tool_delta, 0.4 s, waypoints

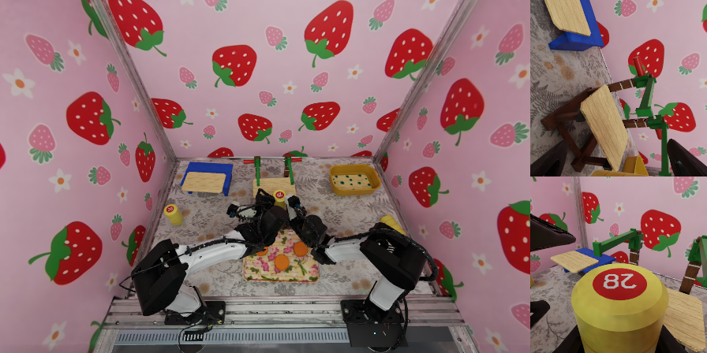R 54 709 455, -56 2 83, 83 -1 56, 56. L -33 684 446, -18 30 94, 33 -88 35, 94. Camera 893, 0 77 64, 100 0 0

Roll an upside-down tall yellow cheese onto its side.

R494482528497502501489 L566499472510507510501
